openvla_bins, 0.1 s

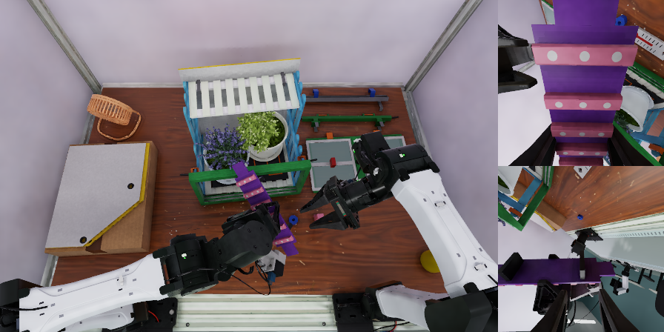R 132 111 645, -81 46 38, 52 85 9, 37. L 36 96 650, 47 -39 79, -71 37 60, 54. Camera 875, -1 -42 -91

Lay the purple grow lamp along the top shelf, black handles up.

128 128 128 128 128 128 101 128 128 128 128 128 128 36
